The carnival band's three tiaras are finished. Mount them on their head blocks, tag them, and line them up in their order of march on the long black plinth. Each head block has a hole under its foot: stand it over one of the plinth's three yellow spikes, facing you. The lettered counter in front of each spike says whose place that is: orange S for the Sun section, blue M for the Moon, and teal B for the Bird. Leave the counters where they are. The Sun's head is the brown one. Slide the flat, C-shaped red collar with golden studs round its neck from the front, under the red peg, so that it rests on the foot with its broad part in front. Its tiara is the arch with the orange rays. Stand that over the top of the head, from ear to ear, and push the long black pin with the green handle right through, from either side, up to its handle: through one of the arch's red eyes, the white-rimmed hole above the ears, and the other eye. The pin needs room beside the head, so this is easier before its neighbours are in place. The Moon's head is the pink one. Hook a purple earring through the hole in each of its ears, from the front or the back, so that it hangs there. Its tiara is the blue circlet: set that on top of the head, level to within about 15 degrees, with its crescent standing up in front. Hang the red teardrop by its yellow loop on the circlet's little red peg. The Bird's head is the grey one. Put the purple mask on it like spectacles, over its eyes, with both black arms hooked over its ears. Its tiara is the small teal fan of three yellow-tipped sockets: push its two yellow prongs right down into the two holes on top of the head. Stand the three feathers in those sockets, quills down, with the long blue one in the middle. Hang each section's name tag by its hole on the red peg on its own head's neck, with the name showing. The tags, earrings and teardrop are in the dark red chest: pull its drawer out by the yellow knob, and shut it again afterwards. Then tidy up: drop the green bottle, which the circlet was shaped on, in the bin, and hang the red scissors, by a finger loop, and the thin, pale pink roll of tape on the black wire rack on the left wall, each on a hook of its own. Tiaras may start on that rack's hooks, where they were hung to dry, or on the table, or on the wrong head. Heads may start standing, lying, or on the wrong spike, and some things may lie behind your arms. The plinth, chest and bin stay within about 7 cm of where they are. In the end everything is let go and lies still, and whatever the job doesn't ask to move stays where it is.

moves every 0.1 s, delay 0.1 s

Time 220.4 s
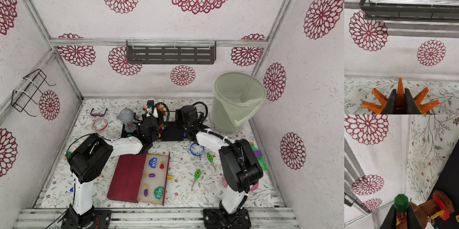C551 R510679401467542585498589455015 L478668400495499600600497505010

R451509487496486508490 L510507495498504503491
R452509486496486509490 L511507495498504503491
R452510486496485509490 L511507494498504503491
R452509486496485509490 L511507494498504503491
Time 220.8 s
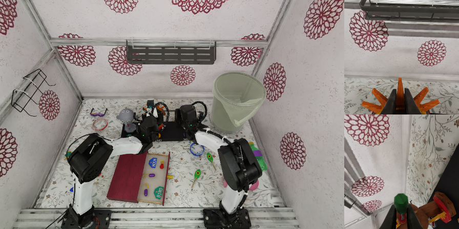C551 R510679401468542585498590455015 L478668400495499600600497505010

R452510485495485509490 L511507494498504503491
R452510485495485509490 L511507495498504503491
R452510485495485509490 L511507495498504503491
R452510485496484509490 L511507494498504503491
R452510485496484509490 L511507494498504503491
R452510485496484509490 L511507495498504503491
R452510485496484509490 L511507495498504503491
R452510485495484509490 L511507495498504503491
R452510485495484509490 L511507495498504503491
R500500500500500500490 L511507495498504503491
L511507495498504503491
R497501499 L511507495498504503491
R496500499 L510506495498504502491
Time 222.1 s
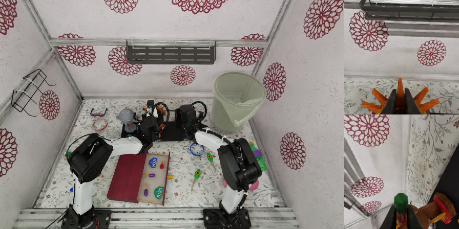C551 R510680401469543585499589455015 L478668400496499600600497504010

R495499499 L508505496498503502491
R499494503503501502490 L497501501
R500493504503501502490 L495501502
R500493504504501502490 L496501502
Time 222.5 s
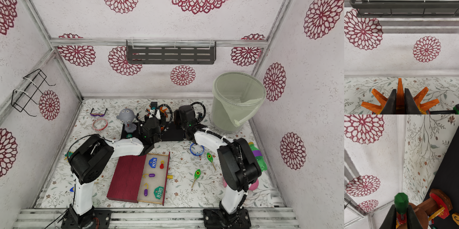C551 R508681400467545583500588452015 L481669398499501600600500501010

R499495503503500501490 L496501502
R498497502502500501490 L496500502
R497499501501499501490 L496500502
R496500500 L497500501
R496500500500499501519 L497500501
R497500500500499501519 L497500501
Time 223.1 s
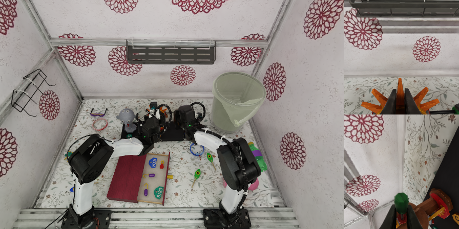C551 R507681400466544583499588453017 L481669398500501600600500500010

R500500500500499500515 L497500501
R502506498497499498500 L497499502
R502506498497499498500 L497499502
R502506498497499498500 L497499501
R502506498497500498500 L497499501
R502506498498500498500 L497499501
R502506498498500498500 L498499501
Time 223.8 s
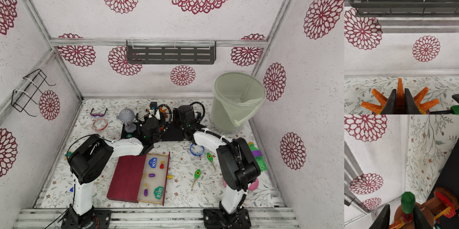C551 R506680400465542584498589454032 L481669398500501600600500500010

R503506498498500498500 L498499501
R502506498498500498500 L498499501
R502506498498500498500 L498499501
R502505498 L498499501
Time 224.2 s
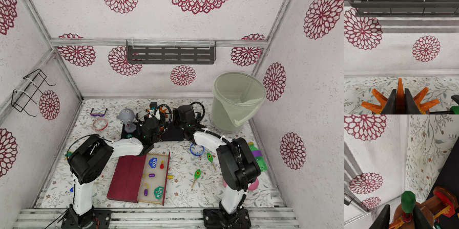C551 R506680400465543583498589454032 L481669398500501600600500500010

R502504499 L498499501
R501503499 L498499501
R501502499 L498499501
L498499501
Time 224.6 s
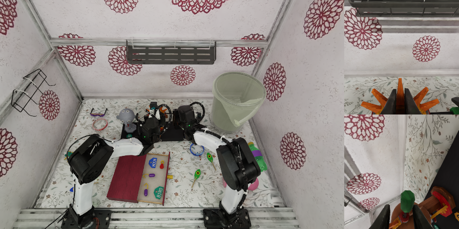C551 R507681400465544583499588453032 L481669398500501600600500500010

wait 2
R499501499499496502500 L500499499501500501491
R498501498499491504500 L500498497
R499502497499489506500 L500498497
R501503497499488507500 L499498497
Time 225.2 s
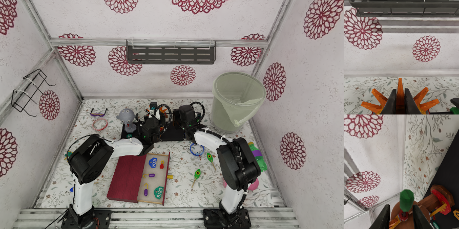C551 R506681400460544580500587452032 L481669398500501600600500500010

R500503496499488507500 L499498498
R499502496499488507500 L499498498
R500502497500490506500 L500498498
R501503498500491506500 L499498498
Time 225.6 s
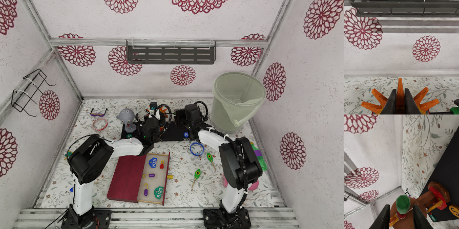C551 R508682400451544575499586449032 L481669398500501600600500500010

R501504498500494504500 L499498498
R499503498500496503500 L500498498
R498504498501497502500 L500498498
R498504499 L500498498
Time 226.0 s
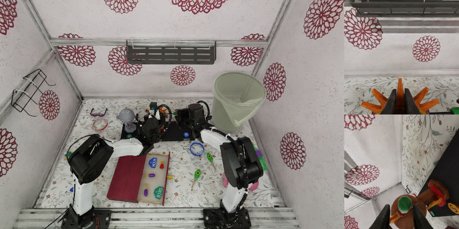C551 R508682400447543573499586449032 L481669398500501600600500500010

R499504499 L500498499
R500504499 L500498499
R500504500
R501502500
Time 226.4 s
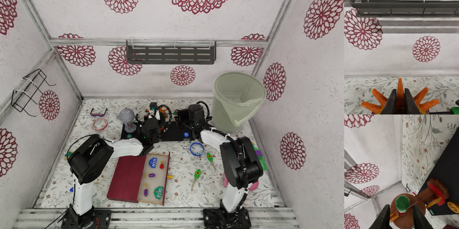C551 R508683399445542572499586449032 L481669398500501600600500500010

hold
hold
hold
hold
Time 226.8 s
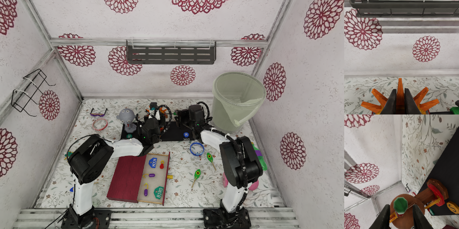C551 R508683399445541573499586450032 L481669398500501600600500500010

R500500500500500500495
R500500500500500500495
R500500500500500500495
R500500500499500500495
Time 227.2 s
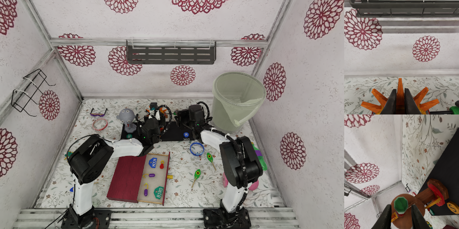C551 R508683399445541573499587450028 L481669398500501600600500500010

R500500500500500500495
R500500500500500500495
R500500500500500500495
R500500500500500500495
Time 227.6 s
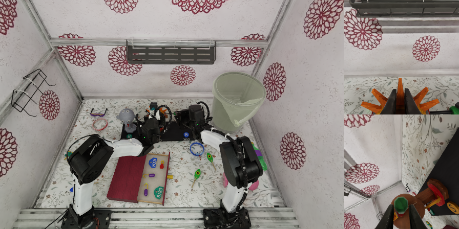C551 R508683399445541573499587450020 L481669398500501600600501500010

R500500500500500500495
R500500500500500500495
R500500500499500500495
R500501500499500500495
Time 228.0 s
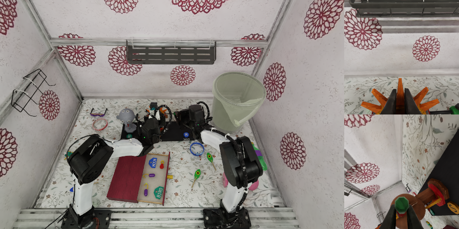C551 R508683399445541573498587450015 L481669398500501600600501500010

R500501500499500500495
R500501500499500500495
R500501500499500499509
hold
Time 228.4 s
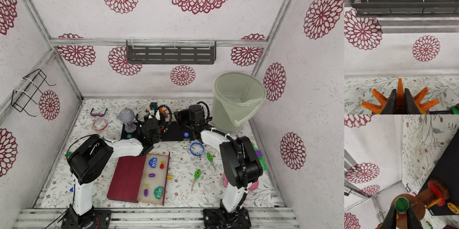C551 R508683399445541573498587450015 L481669398500501600600501500010

hold
hold
R498501499499502499500
R495500499499503498500
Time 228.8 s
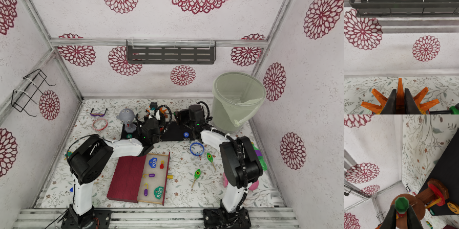C551 R508683399445541573499586450015 L481669398500501600600501500010

R492500499500503498500
R491499499501504498500
R489499498501503499500
R487498497
